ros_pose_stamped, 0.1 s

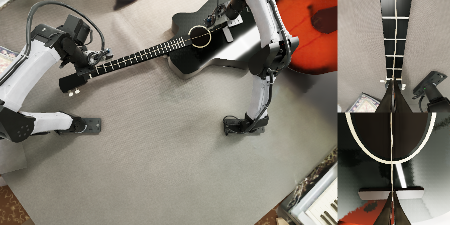R 454 -268 118, 4 2 -100, 93 37 4, 1. L 239 306 132, 2 0 -100, -93 -36 -2, 1. Camera -3 9 825, 8 -4 -100, 1 -100 4
right_pose: {position: {x: 0.4537, y: -0.2678, z: 0.1177}, orientation: {x: 0.563, y: 0.826, z: 0.018, w: 0.010}}
right_gripper: {position: 0.0008}
left_pose: {position: {x: 0.2389, y: 0.3062, z: 0.1318}, orientation: {x: -0.823, y: 0.568, z: -0.010, w: 0.004}}
left_gripper: {position: 0.0007}

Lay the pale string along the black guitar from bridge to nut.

right_pose: {position: {x: 0.4545, y: -0.2672, z: 0.1072}, orientation: {x: 0.559, y: 0.829, z: 0.013, w: 0.006}}
right_gripper: {position: 0.0000}
left_pose: {position: {x: 0.2297, y: 0.3104, z: 0.1120}, orientation: {x: -0.823, y: 0.568, z: 0.009, w: -0.001}}
left_gripper: {position: 0.0000}
